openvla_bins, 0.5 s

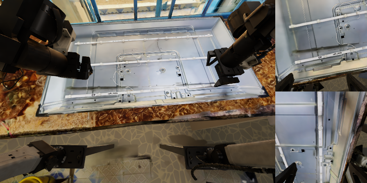R 297 -68 467, 0 37 93, 10 92 -37, 93. L -200 -70 384, 3 0 100, 99 10 -3, 92. Camera 552, 0 -38 -92

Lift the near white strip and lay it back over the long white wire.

127 128 129 127 128 128 254 128 128 128 128 128 128 255
